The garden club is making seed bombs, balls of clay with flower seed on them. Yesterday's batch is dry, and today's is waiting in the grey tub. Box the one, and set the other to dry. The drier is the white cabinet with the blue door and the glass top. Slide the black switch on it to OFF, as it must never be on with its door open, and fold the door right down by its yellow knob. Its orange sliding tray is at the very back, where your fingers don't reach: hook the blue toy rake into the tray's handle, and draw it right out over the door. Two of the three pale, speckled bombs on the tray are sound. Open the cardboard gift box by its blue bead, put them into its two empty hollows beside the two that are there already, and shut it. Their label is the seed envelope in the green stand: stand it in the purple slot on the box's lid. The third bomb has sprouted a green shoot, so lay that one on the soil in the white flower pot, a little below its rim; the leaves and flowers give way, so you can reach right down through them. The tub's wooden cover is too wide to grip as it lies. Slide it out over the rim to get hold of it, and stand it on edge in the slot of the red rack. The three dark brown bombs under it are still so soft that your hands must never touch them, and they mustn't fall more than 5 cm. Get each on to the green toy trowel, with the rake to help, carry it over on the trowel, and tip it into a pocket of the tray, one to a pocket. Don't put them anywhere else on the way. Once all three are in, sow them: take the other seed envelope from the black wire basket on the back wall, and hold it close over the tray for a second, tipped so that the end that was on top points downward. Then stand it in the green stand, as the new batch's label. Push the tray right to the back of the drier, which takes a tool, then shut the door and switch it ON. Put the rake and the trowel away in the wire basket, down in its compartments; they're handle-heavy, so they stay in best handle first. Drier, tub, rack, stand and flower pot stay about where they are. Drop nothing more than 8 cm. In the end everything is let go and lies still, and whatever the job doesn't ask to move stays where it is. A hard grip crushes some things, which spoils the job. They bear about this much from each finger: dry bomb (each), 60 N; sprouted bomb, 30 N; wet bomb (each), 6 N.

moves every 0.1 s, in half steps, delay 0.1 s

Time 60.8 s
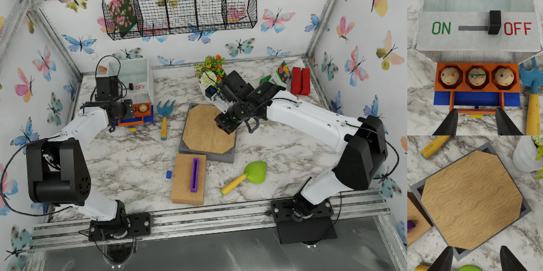C560 R513675366470589535566492575055 L422686389491579561599501514044

R445500443491470493500 L504496496
R443498442491470493500 L504496496
R449500445491472493500 L504496498
R447502443491470493500 L504496498
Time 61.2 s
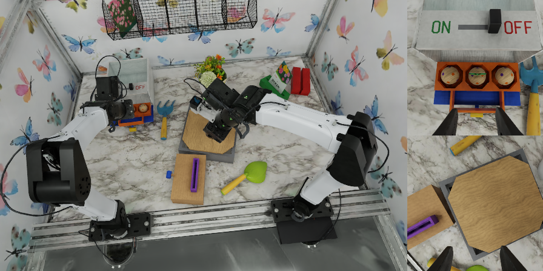C560 R503675357468591527553493585055 L422686389491579560599501514044

R447502441491470493500 L504498500
R449500445493470493500
R445502443492470495500
R443506442492468495500
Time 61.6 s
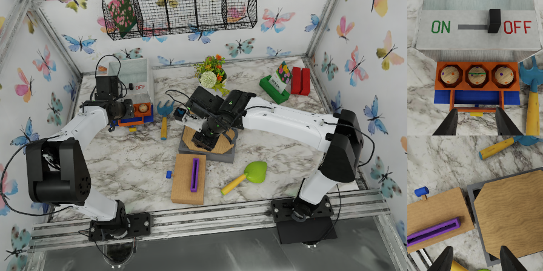C560 R493675349466592520539495592055 L422686389491580560599501514044

R447508447492470495500
R445516445492470495500
R447520449492472495500
R448522451492472495500
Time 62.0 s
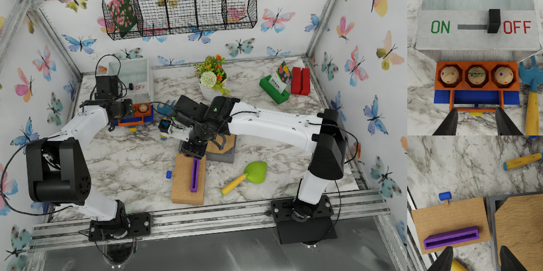C560 R484676341464593513525496597055 L422686389491580560599501514044

R461516464494478497500
R473518471494484497500
R478518476494488497500
R476518476496488498500
